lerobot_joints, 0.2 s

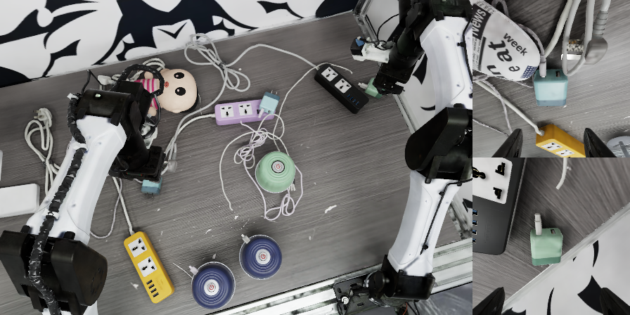R joints -19 142 139 -80 9 -68, 472 -504 89, 7 -19 -98, 74 -65 18, 89. L joints -23 133 122 -90 1 -1, 371 147 86, -20 8 -98, -37 -93 0, 58. Camera 147 -4 772, 30 -9 -95, -26 -96 1
{"right_j1.pos": -19.0, "right_j2.pos": 142.4, "right_j3.pos": 139.2, "right_j4.pos": -79.8, "right_j5.pos": 9.4, "right_j6.pos": -68.1, "right_grip.pos": 99, "left_j1.pos": -23.0, "left_j2.pos": 133.4, "left_j3.pos": 122.1, "left_j4.pos": -90.0, "left_j5.pos": 0.8, "left_j6.pos": -0.6, "left_grip.pos": 65}

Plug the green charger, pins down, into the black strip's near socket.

{"right_j1.pos": -19.0, "right_j2.pos": 147.4, "right_j3.pos": 145.7, "right_j4.pos": -82.7, "right_j5.pos": 8.3, "right_j6.pos": -67.0, "right_grip.pos": 100, "left_j1.pos": -23.0, "left_j2.pos": 133.4, "left_j3.pos": 122.1, "left_j4.pos": -90.0, "left_j5.pos": 0.8, "left_j6.pos": -0.6, "left_grip.pos": 65}
